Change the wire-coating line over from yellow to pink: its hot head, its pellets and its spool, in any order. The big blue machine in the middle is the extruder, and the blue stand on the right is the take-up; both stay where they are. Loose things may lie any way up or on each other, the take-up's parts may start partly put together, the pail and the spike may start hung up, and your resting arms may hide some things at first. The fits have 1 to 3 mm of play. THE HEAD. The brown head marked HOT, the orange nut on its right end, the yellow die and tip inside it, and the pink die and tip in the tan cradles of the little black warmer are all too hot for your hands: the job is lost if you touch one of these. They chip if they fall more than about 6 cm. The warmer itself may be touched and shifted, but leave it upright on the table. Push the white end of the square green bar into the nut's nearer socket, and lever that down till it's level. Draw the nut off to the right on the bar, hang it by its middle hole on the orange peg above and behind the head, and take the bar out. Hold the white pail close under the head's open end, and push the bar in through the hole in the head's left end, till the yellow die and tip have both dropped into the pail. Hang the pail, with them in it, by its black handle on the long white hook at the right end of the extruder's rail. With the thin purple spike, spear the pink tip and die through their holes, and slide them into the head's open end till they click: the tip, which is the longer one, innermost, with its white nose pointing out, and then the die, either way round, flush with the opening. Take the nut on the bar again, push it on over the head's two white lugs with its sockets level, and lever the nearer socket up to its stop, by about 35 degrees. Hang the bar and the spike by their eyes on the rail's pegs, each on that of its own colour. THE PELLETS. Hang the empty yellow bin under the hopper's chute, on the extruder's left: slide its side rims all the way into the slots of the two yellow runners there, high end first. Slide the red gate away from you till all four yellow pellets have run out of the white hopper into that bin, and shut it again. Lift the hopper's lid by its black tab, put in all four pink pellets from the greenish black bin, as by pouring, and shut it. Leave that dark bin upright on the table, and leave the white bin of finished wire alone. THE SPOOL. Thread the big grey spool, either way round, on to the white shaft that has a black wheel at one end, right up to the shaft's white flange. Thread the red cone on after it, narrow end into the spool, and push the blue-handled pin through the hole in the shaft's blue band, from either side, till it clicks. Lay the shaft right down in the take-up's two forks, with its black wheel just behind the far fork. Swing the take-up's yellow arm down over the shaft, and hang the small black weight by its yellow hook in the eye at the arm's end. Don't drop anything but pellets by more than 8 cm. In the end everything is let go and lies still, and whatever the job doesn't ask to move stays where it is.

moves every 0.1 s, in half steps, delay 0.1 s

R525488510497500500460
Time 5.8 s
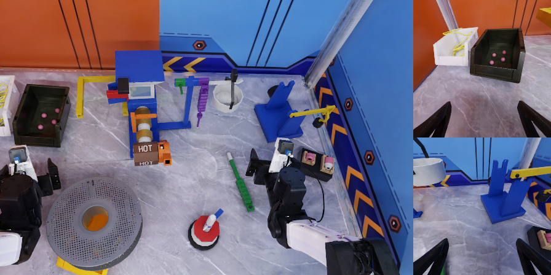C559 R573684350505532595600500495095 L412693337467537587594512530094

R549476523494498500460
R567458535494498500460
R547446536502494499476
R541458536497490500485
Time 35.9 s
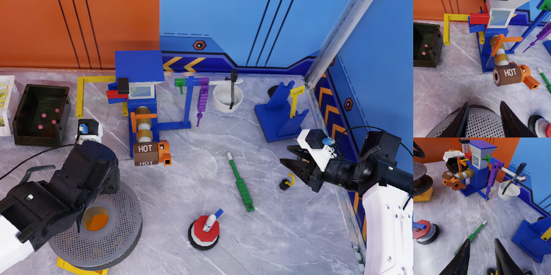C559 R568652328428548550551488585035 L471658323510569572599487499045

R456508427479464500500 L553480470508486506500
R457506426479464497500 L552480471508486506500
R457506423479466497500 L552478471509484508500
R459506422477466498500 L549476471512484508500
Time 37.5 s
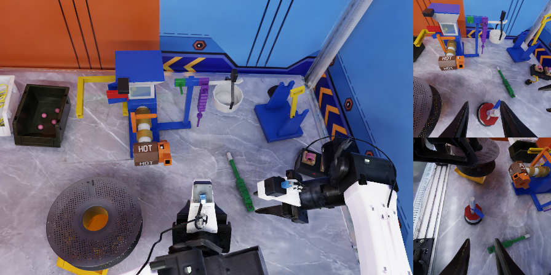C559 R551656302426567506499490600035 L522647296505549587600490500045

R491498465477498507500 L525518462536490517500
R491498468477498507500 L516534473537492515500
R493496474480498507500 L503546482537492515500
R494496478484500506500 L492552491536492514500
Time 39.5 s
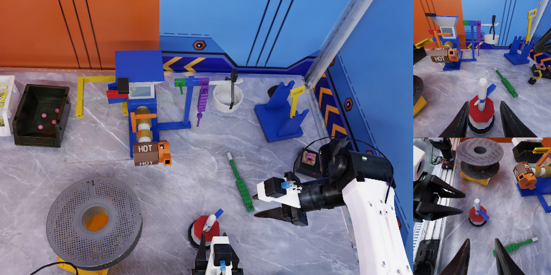C559 R550657300424565501498496600035 L529670288500521598600495501045

R497496481490500501500 L486500499510500515500
R497496481490500501500 L489498499508500512500
R497496481490500501500 L492498499504500507500
R497496481490500501500 L498494501
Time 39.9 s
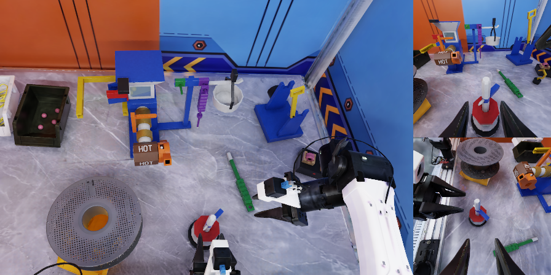C559 R550657300424565501498496600035 L527670288499517599600501501045

R497496481490502501500 L500494500
R498496483490502501500 L500496500
R498496483490500501500
R498496483490500501500
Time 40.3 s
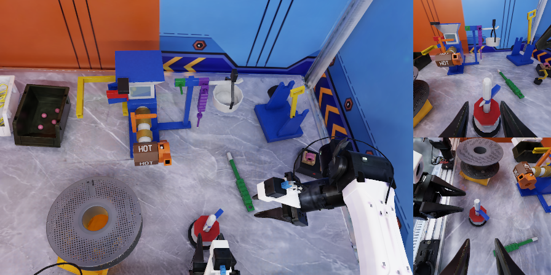C559 R550656299424565502498496600035 L527670288498516599600502501045

R498496483490500501500
R498496483490500501500
R498496483490500501500
R498496483490500501500
R498496483490500501500
R498496483490500501500
R498496483490500501500
R498496483490500501500
R498496483490500501500
R498496483490500501500
R498496483490500501500
R498496483489500502500
R498496483489500502500 L500494521500498494500
R497498481489500502500 L499492538501496492500
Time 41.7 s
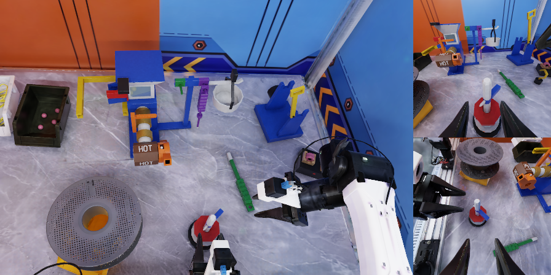C559 R550656299424565502498495600035 L527670288499516599600503501044

R497498481489500502500 L500492543501496492500
R497498481489500502500 L504502544500496494500
R497498481489500502500 L510514533
R497498481489500502500 L512524526
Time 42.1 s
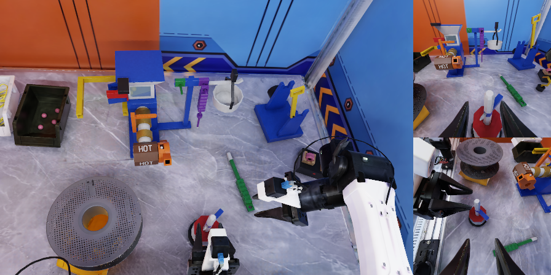C559 R550656300424565502498495600035 L527669294497515599600499503044

R497498481489500502500 L510520518
R497498481489500502500 L509518516497504500500
R497498481489500502500 L509518516
R497498481489500502500 L506522519
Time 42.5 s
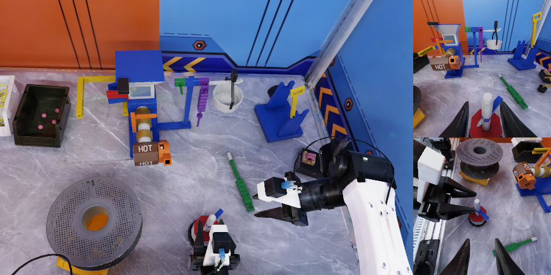C559 R550656300424565502498495600035 L527671296498515599600501502044

R497498481489500502500 L508518522497502500500
R497498481489500502500 L507516520
R497498481489500502500 L507514515
R497498481489500502500 L506516510
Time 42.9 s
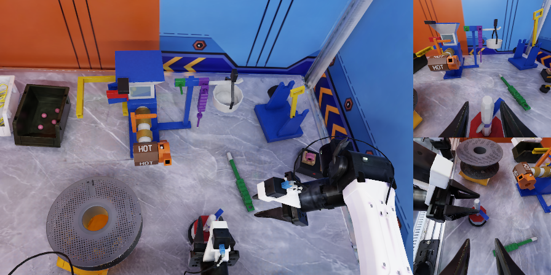C559 R550656300424565502498495600035 L528672298498515599600501502044

R497498481489500502500 L505516506
R497498481489500502500 L504516507
R497498481489500502500 L502518506
R497498481489500502500 L502518506
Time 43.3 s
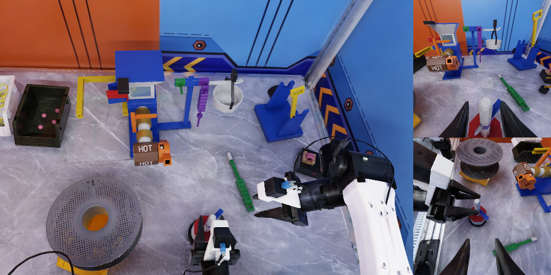C559 R550656300424565502498495600035 L528672298498515599600500502044

R497498481489500502500 L501516504
R497498481489500502500 L503512503
R497498481489500502500 L501510502
R497498481489500502500 L501508502
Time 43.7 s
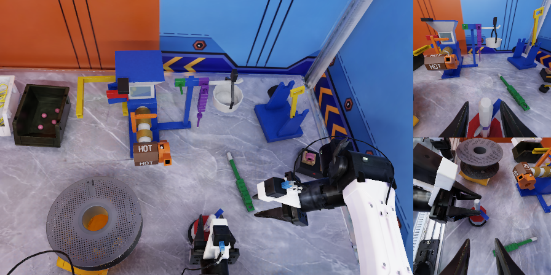C559 R550656300424565502498495600035 L528673299499516599600500501044

R497498481489500502500 L500508500
R497498481489500502500 L500506500
R497498481489500502500 L500506500
R497498481489500502500 L500506500
R497498481489500502500 L500506500
R497498481489500502500 L500506500
R497498481489500502500 L500504500
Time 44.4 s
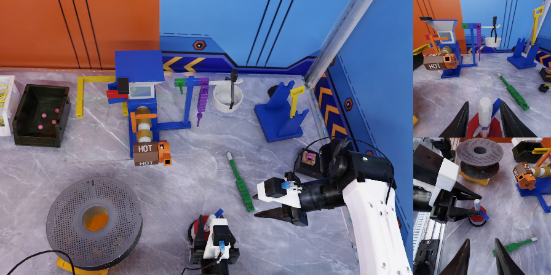C559 R550656299424565502498495600035 L528673299499516599600500501044

R497496481489500502500
R497496481489500502500
R497496481489500502500
R497496481489500502500
R497496481489500502500
R497496481489500502500
R497496481489500502500
R497496481489500502500
R497496481489500502500 L500500500500500500463
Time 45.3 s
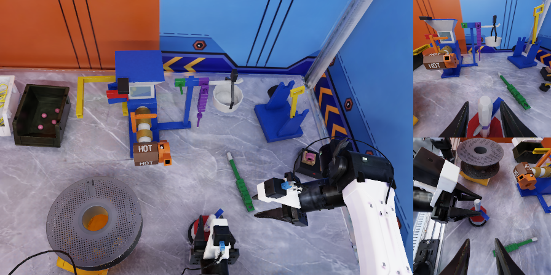C559 R550656299424565502498495600035 L528674299499516599600501501044

R497496481489500502500 L500500500500500500463
R497496481487500500500 L500500500500500500481
R497496481487500500500 L500500500500500500492
R497496481487502500500 L500500500500500500492
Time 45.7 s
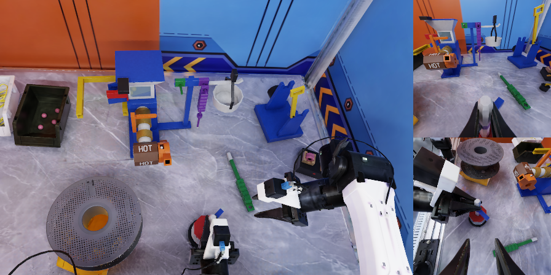C559 R550656299424565502498495600035 L528674299499516599600500501016

R497496481489500502500 L500500500500500500492
R497496481489500502500
R497496481489500502500
R497496481489500502500
R497496481489500502500
R497496481489500502500
R497496481489500502500
R497496481489500502500
R497496481489500502500
R497496481489500502500
R497496481489500502500
R497496481489500502500
R497496481489500502500
R497496481489500502500
R497496481489502502500
R497496481489502502500
R497496481489500502500
R497496481489500502500
R497496481489500502500
R497496481489500502500
R497496481489500502500
R497496481489500502500
R497496481489500502500
R497496481489500502500
R497496481489500502500
R497496481489500502500
R494502484487502500500 L500494500500504500490
R493508485487504500500 L500490500501510502490
R491512487489504499500 L500488500500514500490
R491516489490502501500 L502486499500518500490
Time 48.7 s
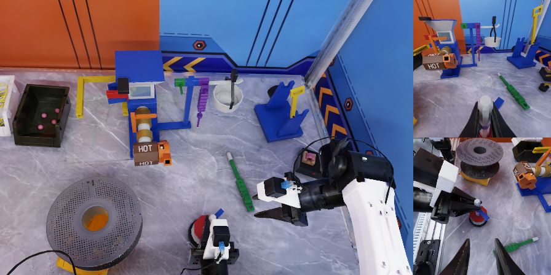C559 R550657299424565501499498600035 L528674299501515599600500499016

R489516491 L506486500498522501490
R489516494 L506486500498524501490
R487518498 L507486502498526501490
R489516502 L507484502498526501490
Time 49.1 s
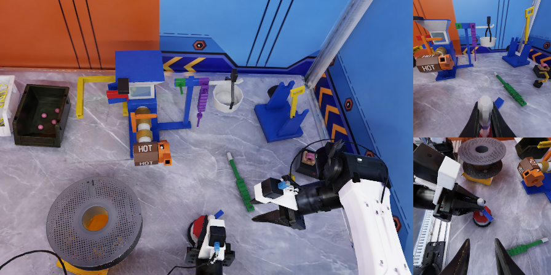C559 R549659297424565497499504600035 L528674299510516598600500490016

R490516506509500498500 L508484501500530500490
R491516513511500498500 L507484499501534502490
R490518516514500498500 L510484496501538502490
R493520522516500497500 L513482497500540500490
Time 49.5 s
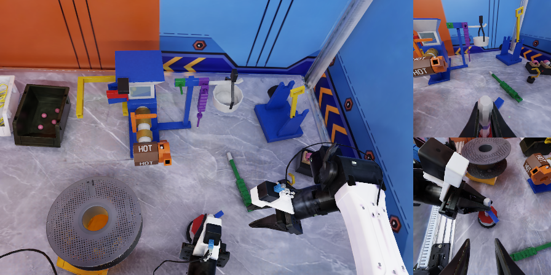C559 R547660294424564493499509600035 L527674299522516596598500478016

R491520526519500497500 L516484494500542500490
R492520531521500497500 L516484491502544499490
R493522535524500497500 L519484489502544499490
R493524541527500498500 L522486486502546499490
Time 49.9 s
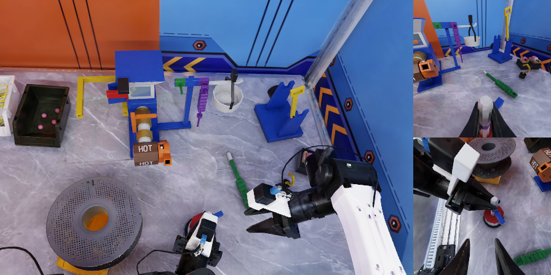C559 R546662292424564490499514599035 L527674301536517592593501464016

R491524542530500498500 L522486483502546499490
R491524545530500498500 L521486482502548496490
R493522543533498498500 L523488480502548496490
R493520543531498499500 L524490476502550496490
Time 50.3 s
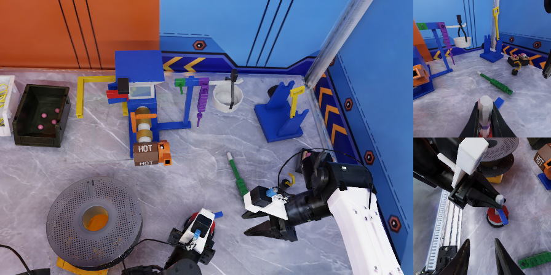C559 R545664291424564489499516599035 L527674302550518585586501449016

R491520542531498499500 L526496475500550497490
R491520542531498499500 L526500472499548496490
R493516543531498499500 L526500469499540496490
R494514545533498498500 L525500468500532497490
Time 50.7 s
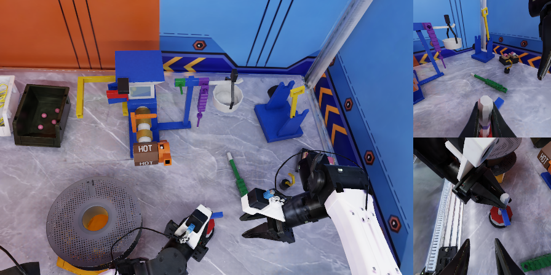C559 R544665290424564488499517599035 L527674303560517578579500439016

R495512546533498498500 L519500470499524498490
R495512546534498500500 L518500471499520498490
R497512548531500499500 L515500474499518498490
R498512547531500499500 L513500475499516498490
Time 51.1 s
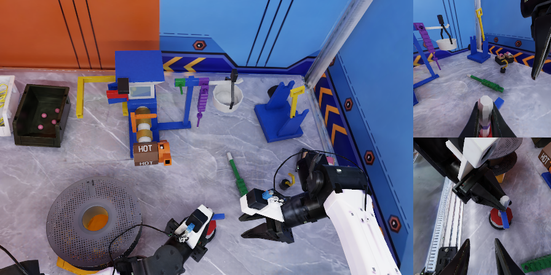C559 R544665290425565488498516599035 L528674302564517575576500436016

R498510547531500499500 L511500480499514498490
R498508544528500499500 L508500482499510498490
R498506541526498499500 L507500486499506498490
R499504535521500500500 L503500492
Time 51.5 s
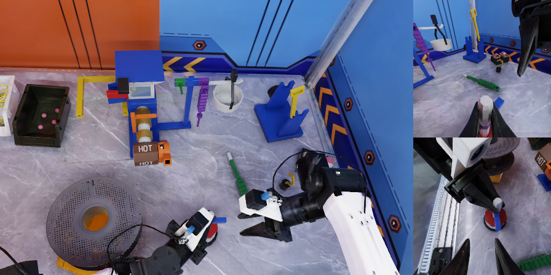C559 R543666292425565492498510599035 L529674299567516572573500432016

R501504528518500500500 L502500496
R501502523514500501500
R500500516508500501500
R501500510
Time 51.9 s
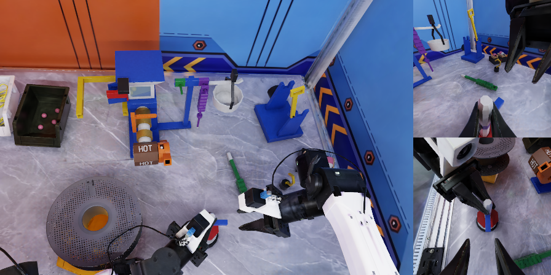C559 R543667295425566496498504600035 L530674299568516571572500431016

R501500504
hold
hold
hold
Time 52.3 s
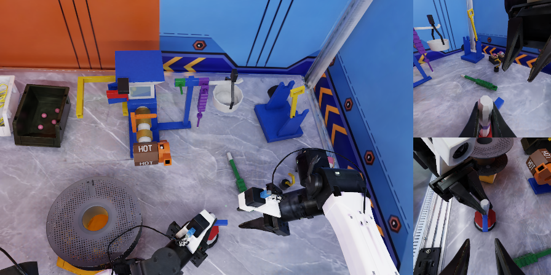C559 R543667296425566497498503600035 L530674299568516571572500431016

R490514498
R482530497496500501500
R475542498493500501500
R473540502
R480526507
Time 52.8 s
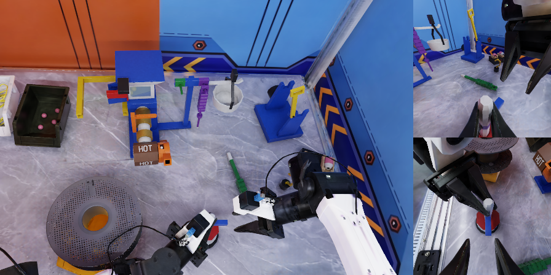C559 R540672294425566493496506600035 L530674299568516571572500431016

R481522509
R482518507
R483518504
R488510505
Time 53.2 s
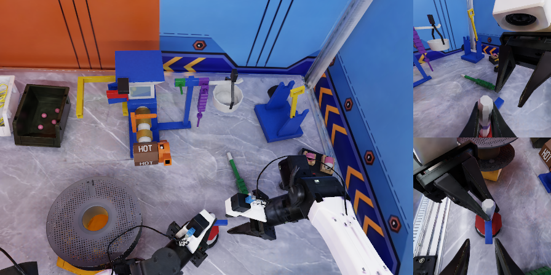C559 R538676295425566493497507600035 L530674299568516571572500431016

R490506506
R488508505
R486510502
R486512502
